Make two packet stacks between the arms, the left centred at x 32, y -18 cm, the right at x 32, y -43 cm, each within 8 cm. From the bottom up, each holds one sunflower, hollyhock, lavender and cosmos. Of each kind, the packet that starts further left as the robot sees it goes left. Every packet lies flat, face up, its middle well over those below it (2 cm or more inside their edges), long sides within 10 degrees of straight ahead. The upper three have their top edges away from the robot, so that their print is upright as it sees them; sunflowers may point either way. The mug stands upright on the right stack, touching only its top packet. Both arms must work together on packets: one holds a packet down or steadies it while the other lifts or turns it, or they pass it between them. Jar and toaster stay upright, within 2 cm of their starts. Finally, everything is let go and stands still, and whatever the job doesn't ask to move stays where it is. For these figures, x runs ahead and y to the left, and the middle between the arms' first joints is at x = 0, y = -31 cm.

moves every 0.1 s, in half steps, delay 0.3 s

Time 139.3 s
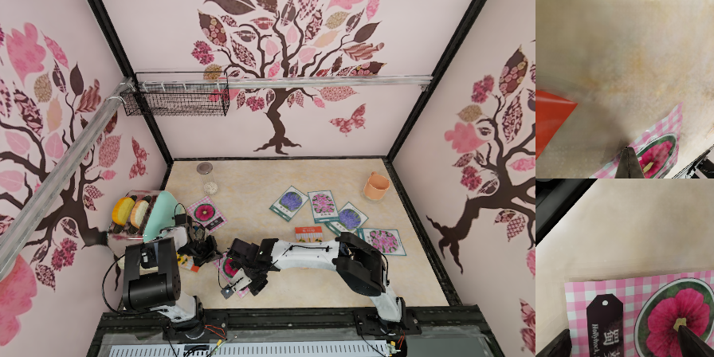C549 R469716313464593499432475569086 L447718338556582514572444541000

R491504524510500503500 L497510510
R491504524510500503500 L497510510
R491504522510500503500 L497510512
R491504524510500503500 L497510510
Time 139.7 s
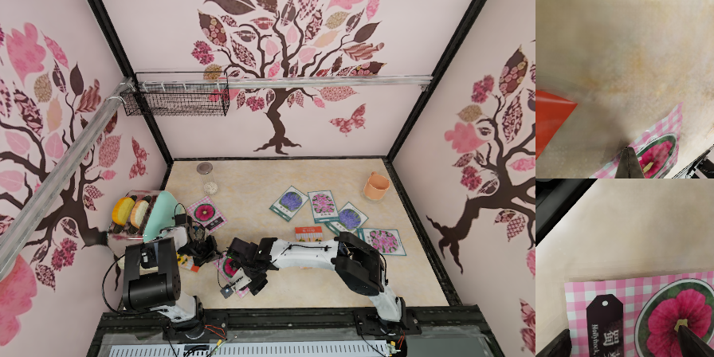C549 R469716313465594498432476569086 L447718338556582514572444541000

R491504522510500503500 L497510510
R491504522510500503500 L497510510
R491504522510500503500 L497510510
R491504522510500503500 L497510510
R491504522510500503500 L497510510
R490504522507500503500 L497510510
R490504520507500503500 L497510510
R490502520507500503500 L497510510
R490502520507502503500 L497510510
R490502520507502503500 L497510510
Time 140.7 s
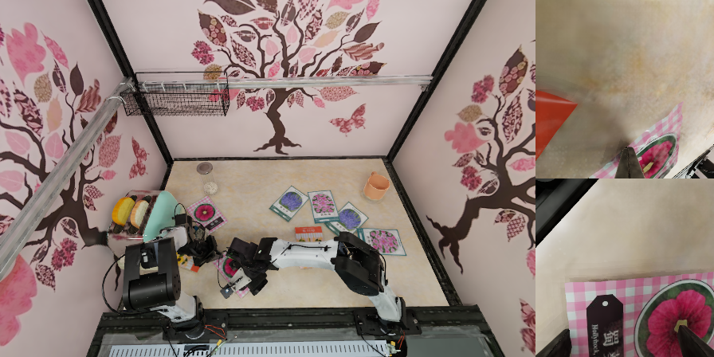C549 R469716313465594498431476568087 L447718338556582514572444541000

R490502520507502503500 L497510510
R490502520507502503500 L497510510
R490502520507502503500 L497510510
R492502521507502503500 L497510510
R492502521507502503500 L497510510
R490498522509502504500 L497510510
R490492522510502507500 L497512510
R490482520516502512500 L497512510
R492472521523502518500 L497512510
R492454521533502529500 L497514510
R492436521543502536500 L497514510
R493424519551504542494 L497512510
R492416516552504545494 L497512510
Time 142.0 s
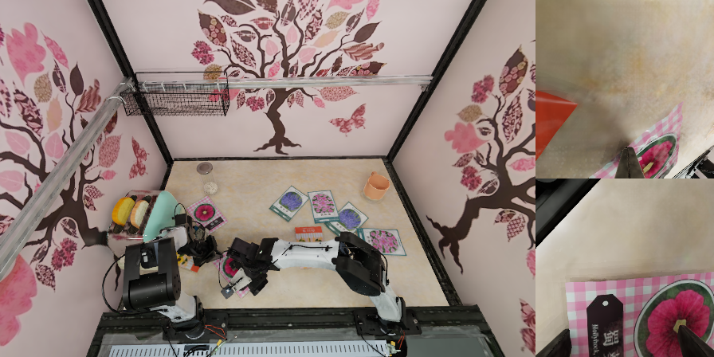C549 R469716313462593499432473568087 L447718338556582514572444541000

R485408513550504548488 L496512509
R478400509548502552488 L497510507
R472408511538502545491 L497512507
R464402516537502549488 L496510505
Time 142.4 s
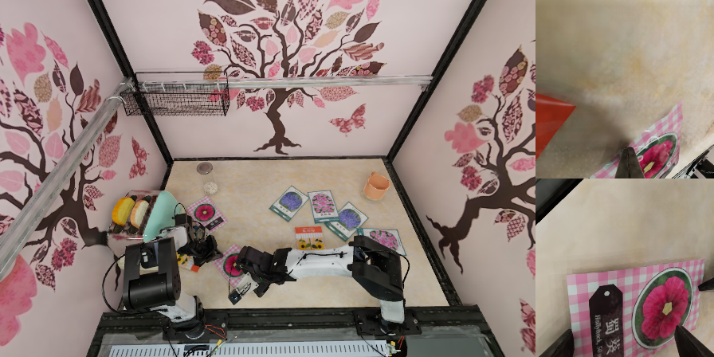C549 R472713315451586516436452560080 L447718339556581514572443541000

R459398516537500551488 L496508505
R457396515531502550493 L496510503
R451392519530502552488 L498508499
R448388521529502551489 L498508499
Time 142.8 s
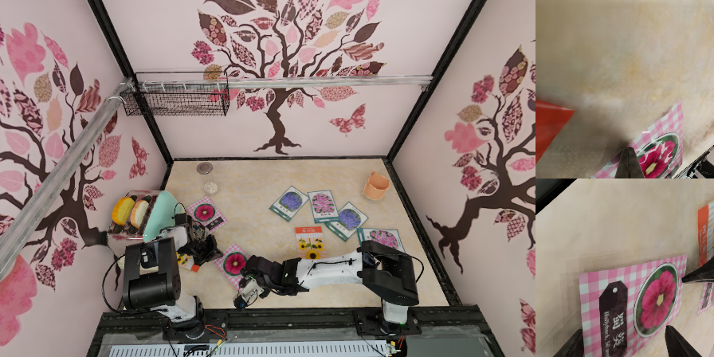C549 R473713315444578527440438551063 L447717340556581515572443540000

R445386522528502553494 L500508496
R440388522528500553491 L502508492493500501500
R441394521528500553494 L503508488493500501500
R446398516523500549494 L505508485492500498500
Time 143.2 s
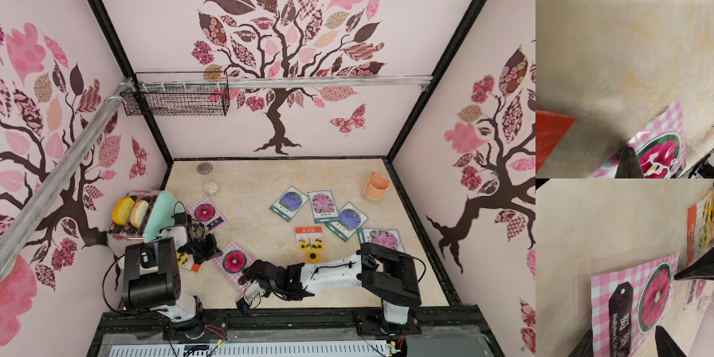C549 R473713316438571534444430544050 L446717341555582517572443539000

R466426506514500536500 L503510484491500500500
R488460497505498518500 L506502492495498497500
R498480490500498509500
R503490488
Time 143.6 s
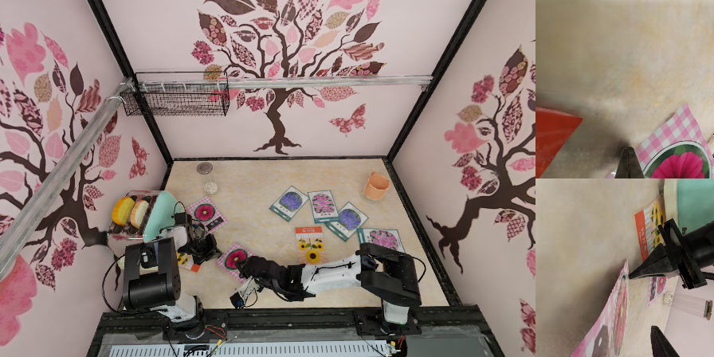C549 R465702321427554542459416535042 L446718340554583516573445540000

R504492487
R506494487
R506494487
R504494487
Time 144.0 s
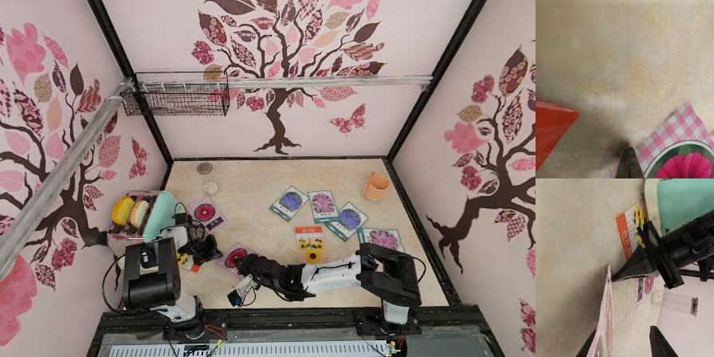C549 R464699321424549543463413533041 L446718340555582515573445540000

R506496487
R506496487
R506496487
R506496487
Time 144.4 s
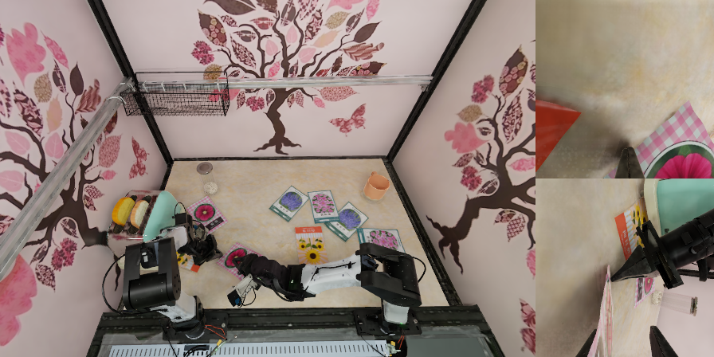C549 R463699321424549543463413533041 L446718340555582515572445541000

R506496487
R504496487
R503492488
R500488491
R499486493
